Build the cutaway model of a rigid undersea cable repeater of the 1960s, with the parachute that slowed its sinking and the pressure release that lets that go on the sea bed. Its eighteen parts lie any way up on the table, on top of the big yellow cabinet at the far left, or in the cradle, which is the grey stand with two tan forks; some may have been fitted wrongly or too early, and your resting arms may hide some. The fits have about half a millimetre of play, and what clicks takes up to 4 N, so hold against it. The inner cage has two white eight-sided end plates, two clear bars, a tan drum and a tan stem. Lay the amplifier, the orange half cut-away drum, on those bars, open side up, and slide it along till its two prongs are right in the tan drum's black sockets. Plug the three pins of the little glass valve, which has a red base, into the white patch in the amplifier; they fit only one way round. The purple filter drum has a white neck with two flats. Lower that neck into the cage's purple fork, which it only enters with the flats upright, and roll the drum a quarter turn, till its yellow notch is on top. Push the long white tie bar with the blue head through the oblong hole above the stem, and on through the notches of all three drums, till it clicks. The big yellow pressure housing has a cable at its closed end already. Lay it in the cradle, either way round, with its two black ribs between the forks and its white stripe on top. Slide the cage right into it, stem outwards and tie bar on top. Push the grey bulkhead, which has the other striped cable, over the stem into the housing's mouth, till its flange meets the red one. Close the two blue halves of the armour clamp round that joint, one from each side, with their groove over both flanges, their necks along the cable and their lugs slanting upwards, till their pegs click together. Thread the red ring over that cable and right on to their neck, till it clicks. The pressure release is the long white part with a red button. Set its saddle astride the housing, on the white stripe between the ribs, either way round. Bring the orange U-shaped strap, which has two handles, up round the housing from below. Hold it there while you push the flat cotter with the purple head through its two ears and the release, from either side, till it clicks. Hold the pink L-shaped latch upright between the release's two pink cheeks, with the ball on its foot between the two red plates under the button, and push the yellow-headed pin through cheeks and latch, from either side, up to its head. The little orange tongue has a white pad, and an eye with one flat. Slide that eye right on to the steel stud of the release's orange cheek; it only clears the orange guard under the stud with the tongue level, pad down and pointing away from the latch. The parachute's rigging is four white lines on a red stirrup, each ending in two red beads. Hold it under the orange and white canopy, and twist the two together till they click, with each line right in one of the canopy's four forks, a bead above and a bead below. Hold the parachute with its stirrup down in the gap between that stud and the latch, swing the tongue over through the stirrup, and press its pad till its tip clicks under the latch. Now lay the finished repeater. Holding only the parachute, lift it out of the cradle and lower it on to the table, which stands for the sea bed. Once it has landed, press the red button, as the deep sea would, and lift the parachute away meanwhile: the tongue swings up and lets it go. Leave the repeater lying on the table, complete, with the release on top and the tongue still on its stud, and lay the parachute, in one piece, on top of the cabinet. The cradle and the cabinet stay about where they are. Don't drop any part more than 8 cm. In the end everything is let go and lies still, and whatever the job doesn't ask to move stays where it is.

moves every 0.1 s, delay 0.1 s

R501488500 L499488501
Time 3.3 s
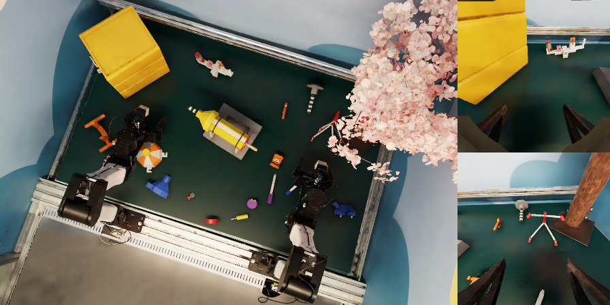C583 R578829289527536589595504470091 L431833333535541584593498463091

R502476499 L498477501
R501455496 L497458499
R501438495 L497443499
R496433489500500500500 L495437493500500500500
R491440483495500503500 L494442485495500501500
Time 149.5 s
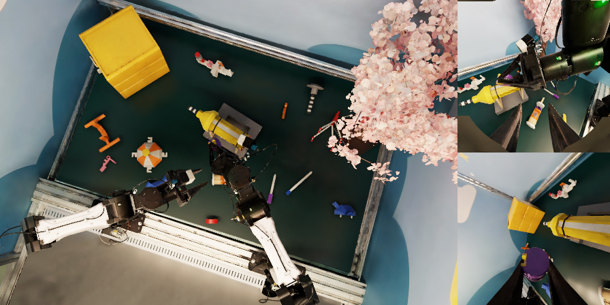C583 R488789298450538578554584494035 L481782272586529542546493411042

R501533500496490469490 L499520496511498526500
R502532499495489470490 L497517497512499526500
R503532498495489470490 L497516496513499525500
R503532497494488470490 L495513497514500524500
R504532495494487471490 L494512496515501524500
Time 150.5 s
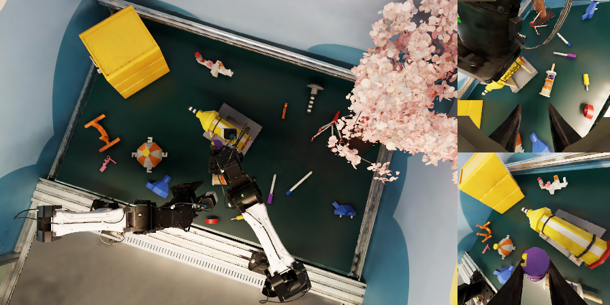C583 R491800298465570563593535512035 L481798264558564550528542414045

R507528489491483473490 L491500499518504522500
R508527488491482474490 L491498498519504522500
R508527486490482474490 L491497498519505522500
R509527485490481475490 L492495498520505521500
R510526485489481475490 L492494499520506521500
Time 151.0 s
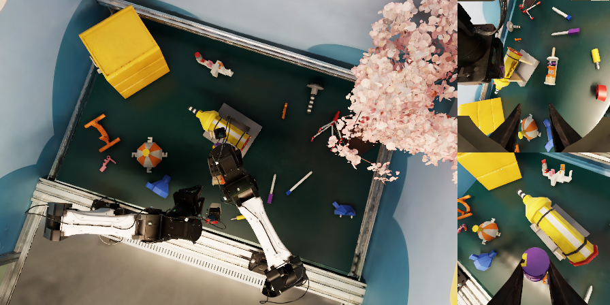C583 R493804296474581553595511530035 L479800261546568557507561421045

R511525484489480475490 L493492499521506521500
R511524483488480476490 L494491499521507521500
R511523482488479476490 L496491499522507520500
R511522481487479477490 L496491499522508520500
R512522480486478477490 L499491498522508520505
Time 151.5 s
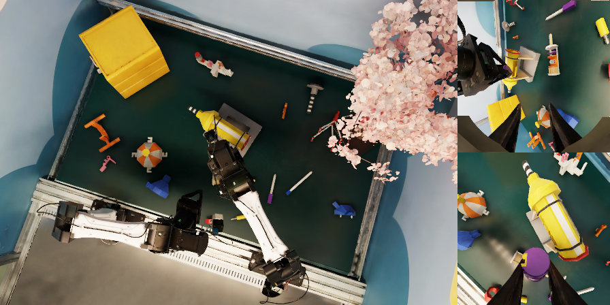C583 R495806293484589542586492550035 L477800258536566566483574435045

R513521479485478478490 L501490497523509519505
R513521478485478478490 L505492497523509519500
R513520478484478479490 L506494496523509519500
R514521477484477479490 L514503496523510518500
R514522477483477480490 L520510494523510517500
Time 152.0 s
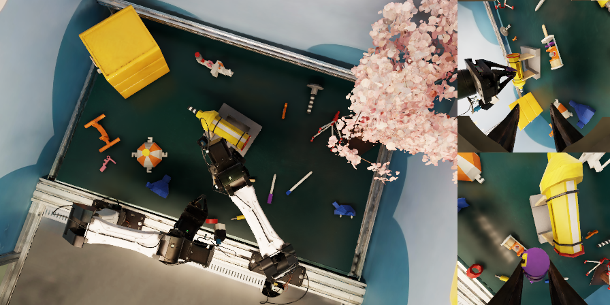C583 R498807289495595531569481570035 L479801255531559574459579454049

R514524477483479481490 L522520499519507513500
R513524479484480483490 L524526502514505507500
R512523480485482485490 L524529505510503503500
R511523480485483486490 L521533507508502501500
R511524481485483486490 L521537509507501501500
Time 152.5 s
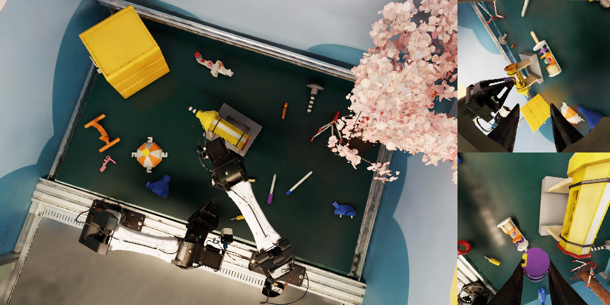C583 R502811285505598520549480585035 L486812253530553579445577469049

R510525481484483486490 L519539510507500500500
R512529480483481486490 L515525507506500500500
R513532478482479485490 L510511504506500499500
R515535475480477485490 L506499503505500499500
R517539472478477484490 L503497503506500500500
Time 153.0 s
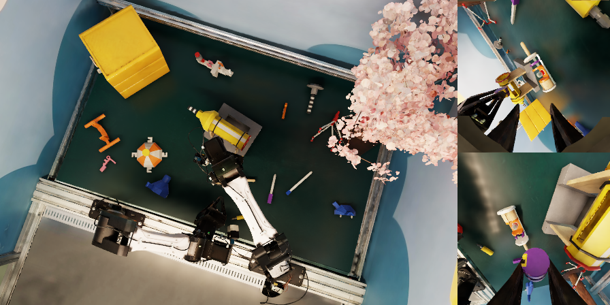C583 R504815282512598513530484594035 L491824255530552580445578470049

R515534474480482486490 L501497504506500501500
R513533477483486488490 L500498504506500501500
R512530478485488490490 L499499503505500502500
R511530479486490490490 L499501502504500502500
R509526482487492492490 L499502501
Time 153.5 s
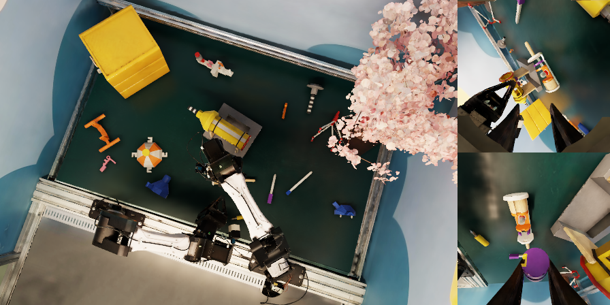C583 R506823279519598505512493599035 L492823255531549581445579473049

R508525484489494493490
R507525484489496493490
R508525484490497493490
R507525484490497494490
R507526484490497494490
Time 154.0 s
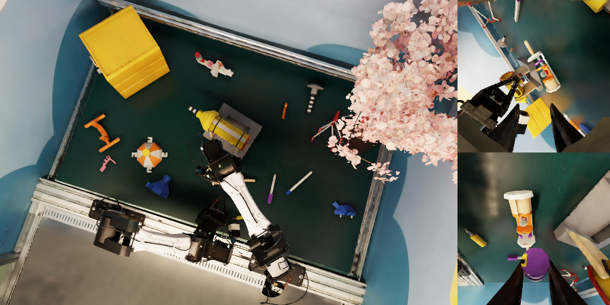C583 R507827278520598504508494600035 L492824256531548582445579474049

R507525484490497494490
R507521484490498494490
R507519484490498494490
R508518483490498494490
R508517483490498494490
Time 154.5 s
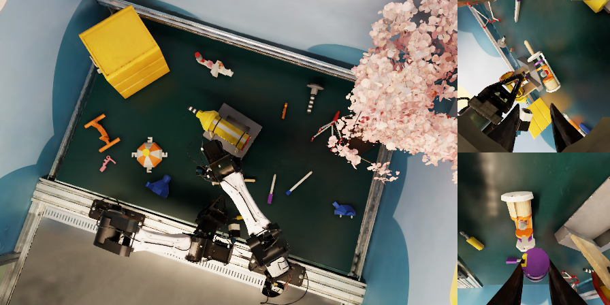C583 R506829279520598504508494600035 L492824256531548582445579474049

R508517482490498493490
R507514485491498494490
R506508488493498496490
R505502492496499498490
R503499496
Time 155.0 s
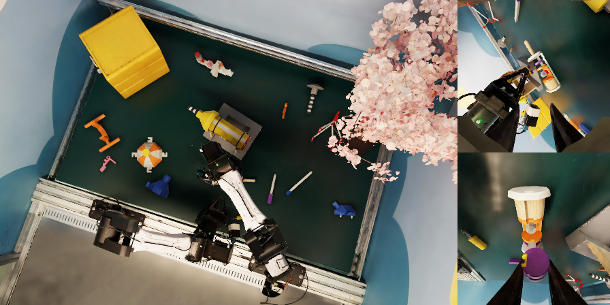C583 R508834275525597497506502600035 L492824256531548582445579474049

R502498498
hold
hold
hold
hold
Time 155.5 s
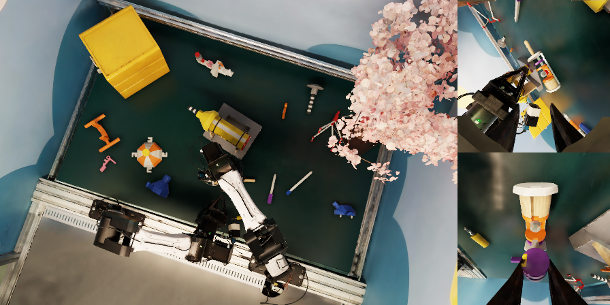C583 R508834274526596496505503600035 L492824256531548582445579474049

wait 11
R500502501502499501490
R500505500503498501490
R501506500504498501490
R500503502504499501490
R499500505504499501490
R498499506503499501490
R499499504
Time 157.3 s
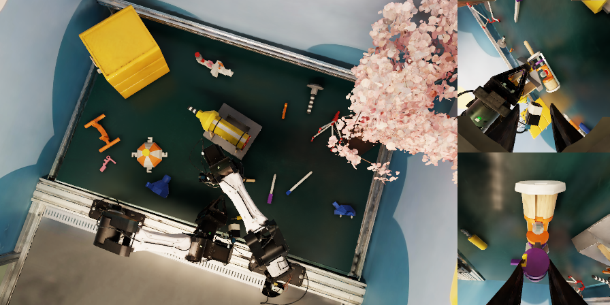C583 R509835273525597497504502600035 L492824256531548582445579474049

R499499503
R499499502
hold
hold
hold
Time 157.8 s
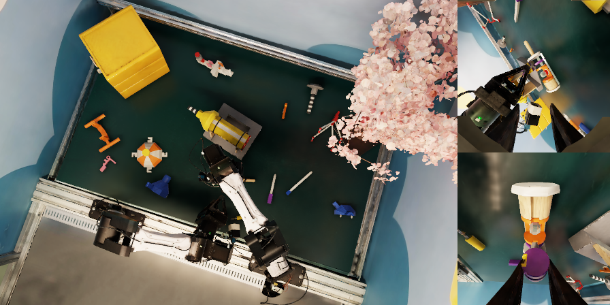C583 R509835274525597499504500600035 L492824256531548582445579474049

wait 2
R500504500
R499507500
R499511500
R499513501
R499514501
R499515501
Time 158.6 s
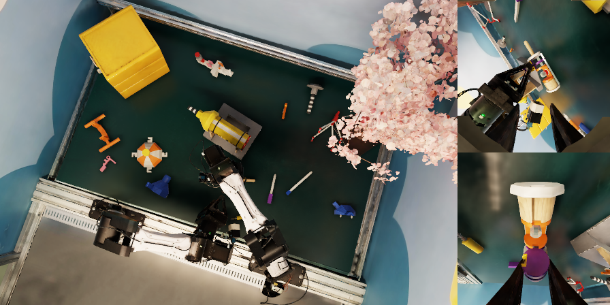C583 R509837274525597499504500600035 L492824256531548582445579474049

R499516501
R499516501
R499515501
R499516501
R499517501
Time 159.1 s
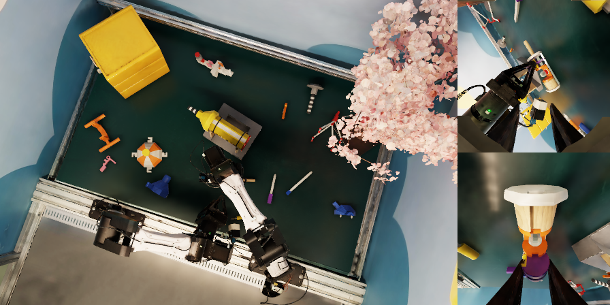C583 R509840274524597501504499600035 L492824256531548582445579474049

R499517501
R499517500
R499516499
R500515499497500499490
R500514499497500499490
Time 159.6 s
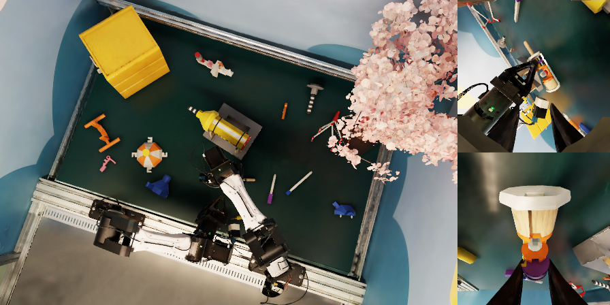C583 R509842274524597502504498600035 L492824256531548582445579474049

R500513499497500499490
R500513499497500499490
R500513499497500499490
R500511499497501499490
R500508498
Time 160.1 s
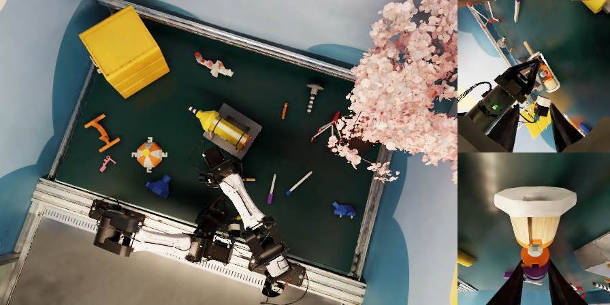C583 R509844274524597501503499600035 L492824256531548582445579474049

R500503499
hold
hold
R500501499499501500514
R500501499499501500512
R500501499499501500511
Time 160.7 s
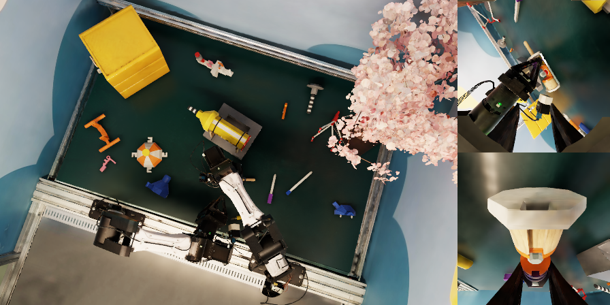C583 R509845274525597500503499600041 L492824256531548582445579474049

hold
R500498500
R500498500
R499498500
R499498499
R499498500
R500498501
R500498501
